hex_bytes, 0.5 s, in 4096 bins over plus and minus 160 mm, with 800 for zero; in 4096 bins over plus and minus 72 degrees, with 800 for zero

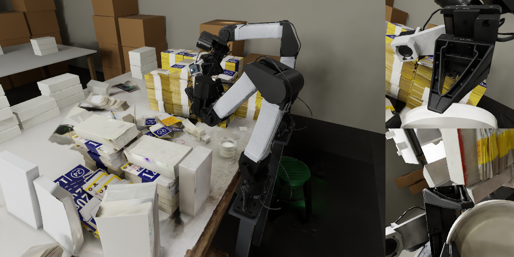R 47 321 927, -41 48 -78, 50 83 25, 2. L 59 340 911, 19 -7 98, 91 -36 -20, 95. Camera 715, 0 51 86, 100 0 0

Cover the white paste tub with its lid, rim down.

8008008007FF801804FFF7FB8028017FB8047FD000
